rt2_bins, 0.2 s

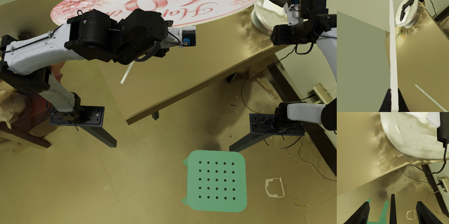R 288 -370 420, 46 5 -89, 10 -99 0, 65. L 144 39 656, 74 -49 -47, -58 -11 -80, 7. Camera -259 25 1187, 30 1 -95, 5 -100 0

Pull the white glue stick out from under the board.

0 125 132 125 129 122 128 105 129 127 129 127 128 129 252
